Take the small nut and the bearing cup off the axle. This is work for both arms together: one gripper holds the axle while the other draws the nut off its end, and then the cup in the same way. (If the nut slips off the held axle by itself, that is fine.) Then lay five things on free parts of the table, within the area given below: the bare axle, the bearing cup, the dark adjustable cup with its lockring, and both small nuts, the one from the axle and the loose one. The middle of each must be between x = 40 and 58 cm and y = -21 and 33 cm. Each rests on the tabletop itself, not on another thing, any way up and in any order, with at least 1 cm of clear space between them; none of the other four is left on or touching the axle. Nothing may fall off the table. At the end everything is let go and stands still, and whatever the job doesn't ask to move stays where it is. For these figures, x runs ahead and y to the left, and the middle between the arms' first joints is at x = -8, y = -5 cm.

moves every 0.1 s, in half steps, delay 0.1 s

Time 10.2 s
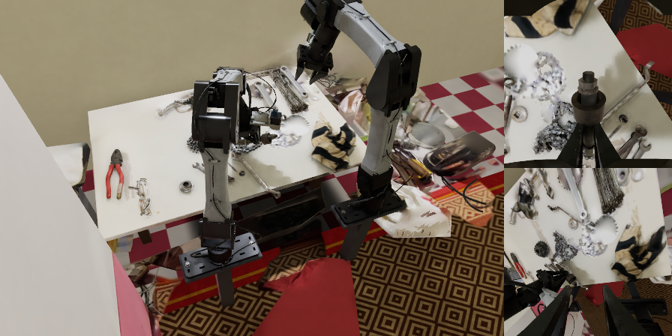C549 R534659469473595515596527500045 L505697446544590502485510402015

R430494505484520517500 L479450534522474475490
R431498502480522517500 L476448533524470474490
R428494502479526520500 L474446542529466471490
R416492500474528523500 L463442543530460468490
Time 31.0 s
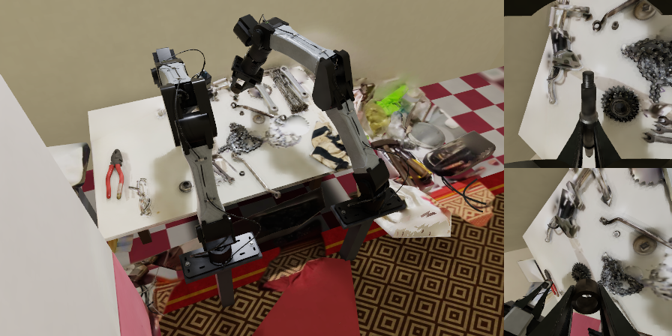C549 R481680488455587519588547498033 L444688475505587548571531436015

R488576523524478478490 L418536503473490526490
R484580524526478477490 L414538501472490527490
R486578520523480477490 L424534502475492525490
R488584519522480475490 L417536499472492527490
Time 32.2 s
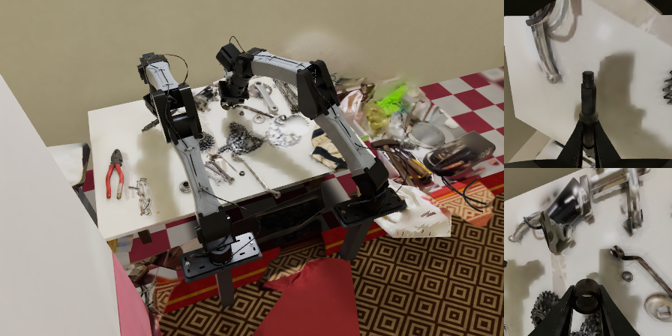C549 R473704495463587531591527531033 L419707480482596520571527435015

R493542516503500493490 L484532489492500502490
R497544511502500492490 L484532489492500502490
R500544507502500492490 L487534487490500503490
R498540508503500493490 L487536487490500503490
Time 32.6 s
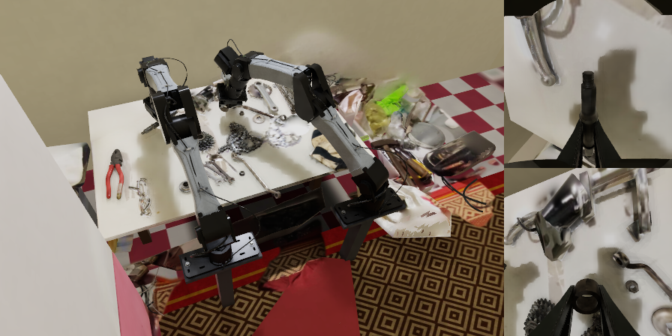C549 R471708497464588531591526532033 L418710480482597519572526435015

R498538508504500495490 L487532487493502504490
R500536507503500493490 L489530486492502502490
R505544504499500491490 L492534479489500502490
R504550502499500491490 L493540474487500501490
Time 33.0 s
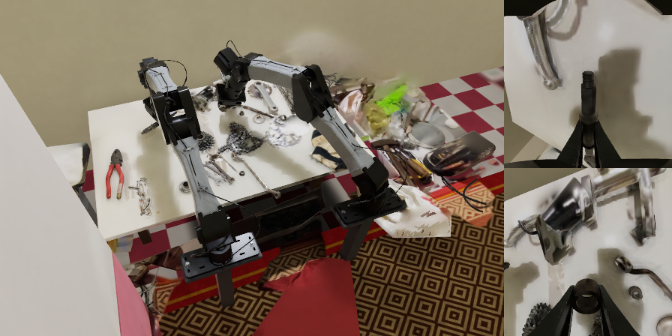C549 R470709498462587533591527532033 L417711482481596522571528436015

R504544502499500491490 L493540474487500501490
R504534502500500493490 L494540471485500502490
R502526503503500493490 L494536471487500501490
R502524503503500493490 L495534473487500501490
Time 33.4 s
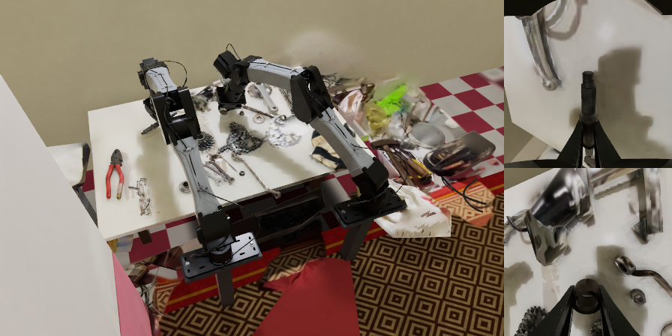C549 R470712498464588532591526532033 L417712482481596522571529436015

R503526505503500493490 L495532473487500501490
R503526505501500495490 L493530474487500501490
R504524502 L495526477488500500490
R504516502 L496518482491500501490
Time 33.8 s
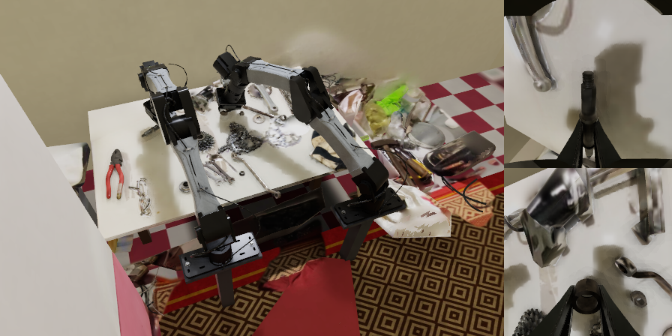C549 R470713498465588532591525532033 L416714481481596519571527435015

R501504502 L500510488494500501490
L501504495
hold
hold
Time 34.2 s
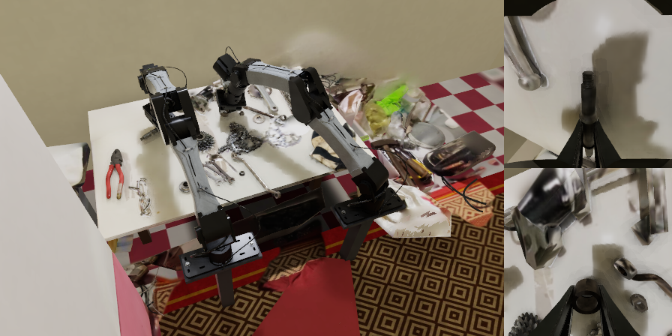C549 R471715498466588533592524532033 L416716479481597516571525434015

hold
hold
R500500500500500500524 L503500501500500500540
R500500500500500500524 L503498501499500498540
R502484496500500500520 L504472500502502499535
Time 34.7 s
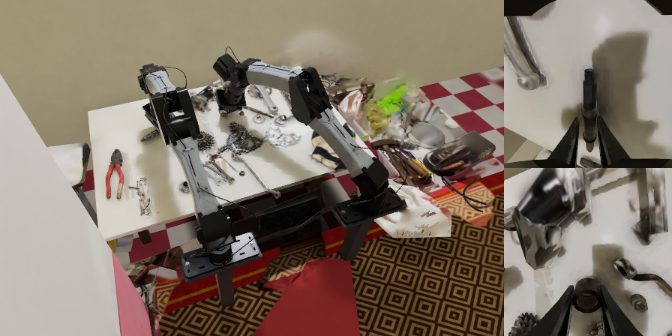C549 R471715498466588533592524532055 L415716479480597516571526434053

R506468494 L507446500503502501509
R513442490 L524414490506500499500
R514416489505500504500 L537382487512498500500
R521396492509500506500 L552384478515494498500
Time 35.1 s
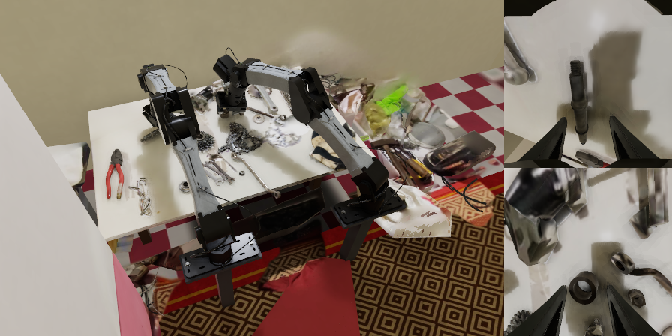C549 R472715497468590530592522532056 L417713474482598511571520433061

R533386492508500505500 L570406469516492495500
R540392489508500502500 L580440466511490491500
R555416490506502499500 L582464462509490488500
R567438487504502495500 L582470462508488486500
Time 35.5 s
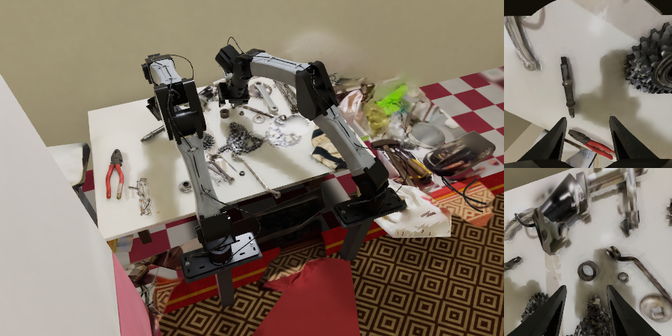C549 R475704495467589532592522533056 L427702468483598512573521435061

R571448490503504493500 L580464463511488487500
R573446497506504494500 L582460466513486487500
R574442499507504496500 L584462465513486487500
R573440497507504496500 L583466463511486487500
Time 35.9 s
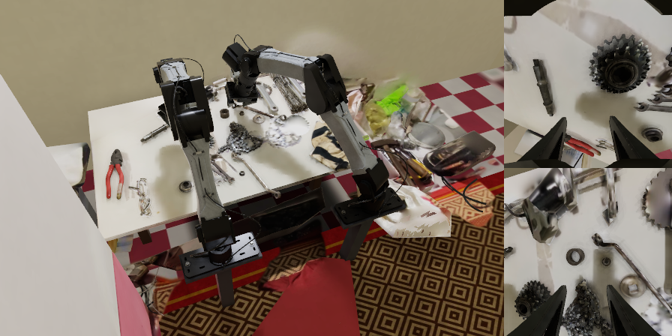C549 R485702492473591531593517533056 L440700458487599511577517438061

R573440497507504496500 L582472462511486487500
R574442495507504496500 L582478462511486487500
R576446494506504494500 L582480462510486485500
R577448493506504494500 L582484462510486485500
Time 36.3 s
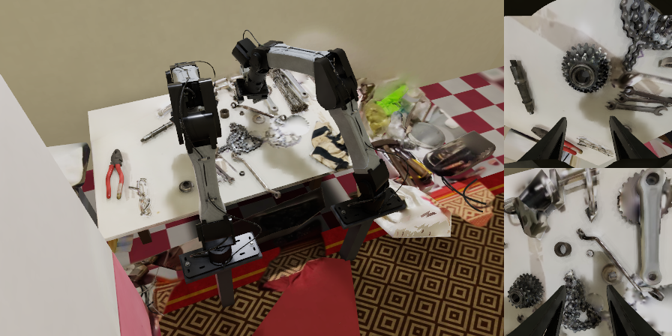C549 R493698491475591533594514532056 L450699451491599510579514440061

R578450490505504492500 L582488462510486485500
R579454487505504492500 L581490460510486485500
R579454487505504492500 L581492460510486485500
R579454487505504492500 L583494459510486485500
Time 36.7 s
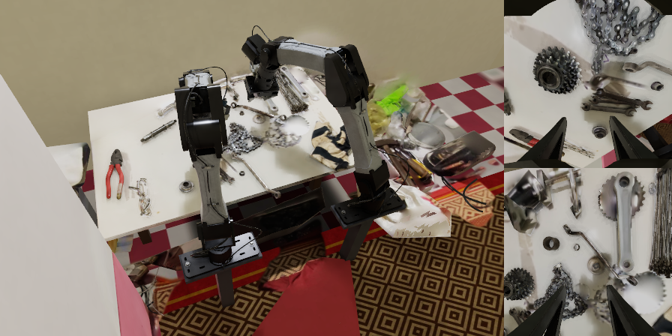C549 R503694489480592534595509531056 L463700442495599511582510444061

R579456487505504492500 L582496457510486485500
R579458487505504492500 L582498457510486485500
R573460486504502491500 L575498461507484484500
R564464487503502493500 L566498467507486484500
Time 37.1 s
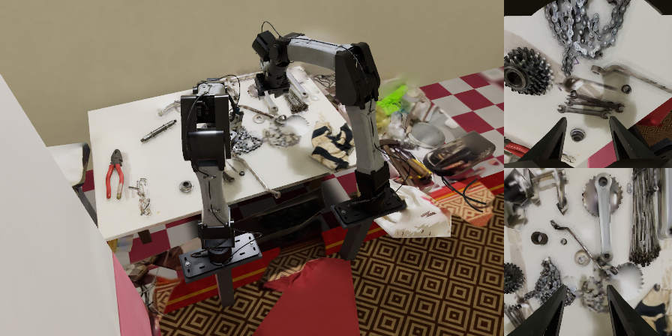C549 R512691488484592535595505531056 L474701435499599512584508446061

R557466489504502495500 L557498475506486487500
R545472489 L540494485505488490500
R542474488 L535492488505490490500
R539476488501502497500 L531494490505490490500
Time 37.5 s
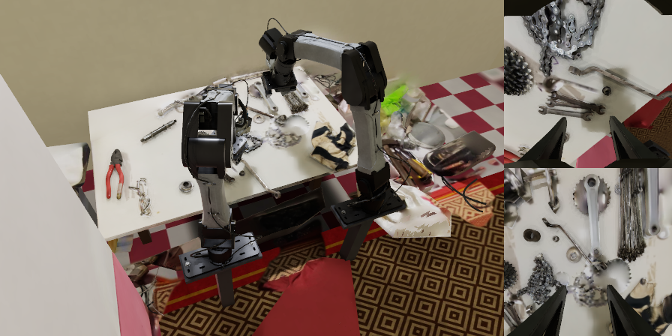C549 R517688488486592536595502531056 L481703430501599512586505450061

R539476488 L535494488505492490500
R538474489503504498500 L531494490506494491500
R535474488 L530492491506494491500
R535474488 L528492492506494491500
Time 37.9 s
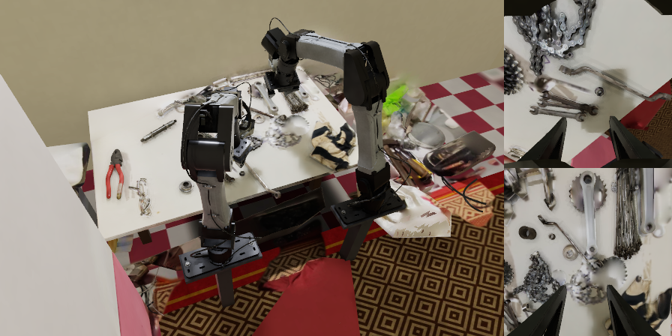C549 R519688487488593536595501531056 L484703427502599512587504451061

R534474491 L526492493506494491500
R536476490502504499500 L525494492506494491500
R531478490 L521492496506496491500
R528480488 L518492499505496492500
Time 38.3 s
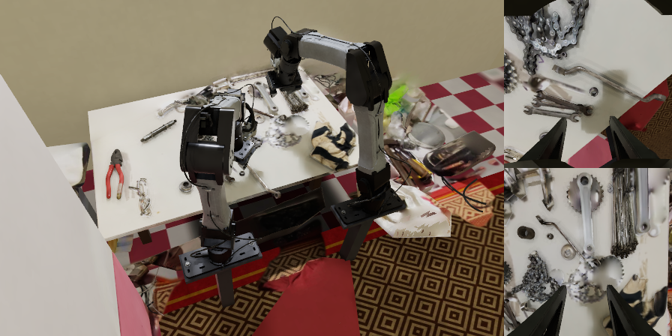C549 R521687487488593536595500531056 L486704426503599513588504452061

R526480489 L515490502505496492500
R524480490 L515490502505496492500
R524480490 L513490502505498492500
R524480490 L513490502505498492500
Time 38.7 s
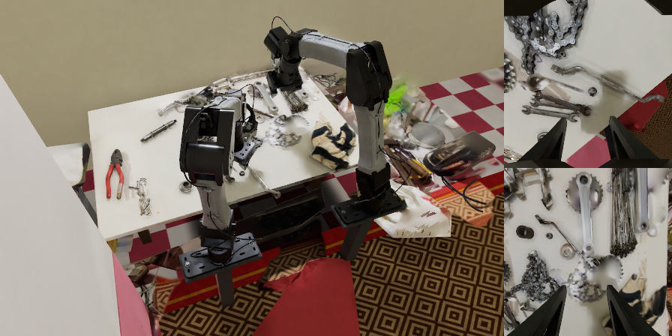C549 R522687487489593536595500531056 L487703426504599513588503453061

R519482493 L511492503506498494500
R511488495 L507496500
R505500497 L503500498
R502504499
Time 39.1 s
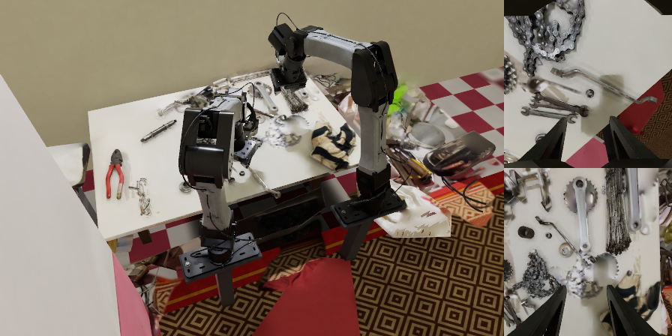C549 R524684486488592537596500529056 L488702426506599516589502454061

R502504499
hold
hold
L505520504500500500475
L509538506500500500475
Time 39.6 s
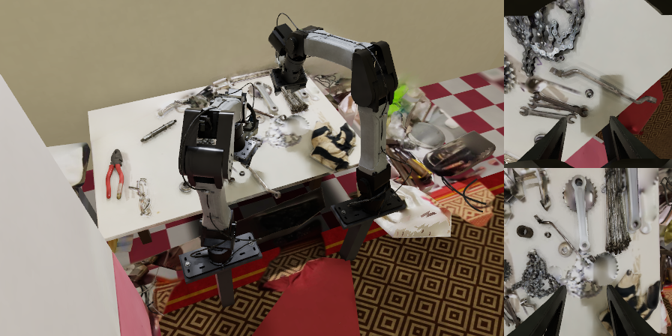C549 R524684486489592537596500529056 L488703426506598516589502454055

L507536500496500500488
L505542497492500502500
L504542500494500501500
L504544500494500501500
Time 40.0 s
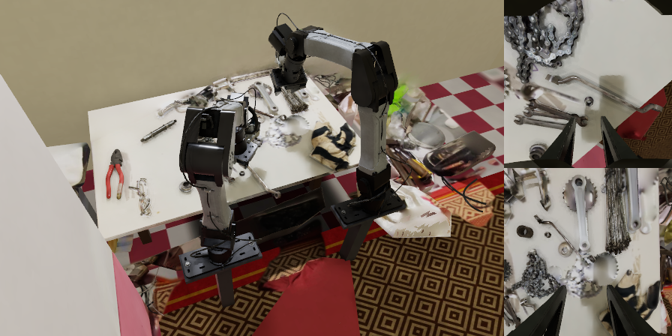C549 R524684486489592537596500529056 L490707428507598519589502454037

L500536496492500502500
L500530496492500502500
L499528498494500501500
L499530498494500501500
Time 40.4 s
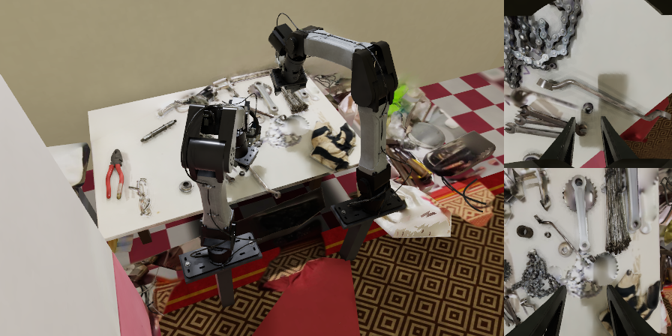C549 R524684486489592537596500529056 L490711429507598518589502454037

L500532496494500501500
L500526496494500501500
L500526496494500501500
L501526497494500501500
